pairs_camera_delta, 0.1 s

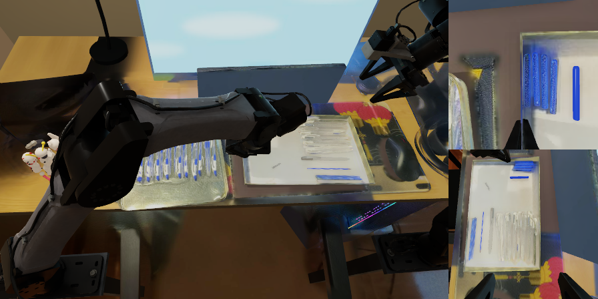R 331 -143 588, -57 44 69, -4 -86 52, 68. L 48 -14 674, -8 9 99, 100 2 8, 3. Camera 595, 4 -51 -86

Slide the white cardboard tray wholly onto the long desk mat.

R: position x=+0 y=+0 z=+0 grip=+1 | L: position x=+2 y=-18 z=+6 rotation rx=+0.2 ry=+0.9 rz=-1.7 grip=-3
